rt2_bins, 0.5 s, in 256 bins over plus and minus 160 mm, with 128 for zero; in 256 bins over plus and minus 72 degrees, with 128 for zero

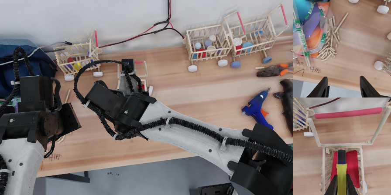R 306 36 123, 59 -7 -80, -10 -100 1, 14. L 250 221 130, 29 -1 -96, 29 -95 10, 52. Camera 53 24 816, 33 -4 -94, -13 -99 0

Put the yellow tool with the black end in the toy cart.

0 126 126 113 127 129 128 183 128 128 128 128 128 128 112
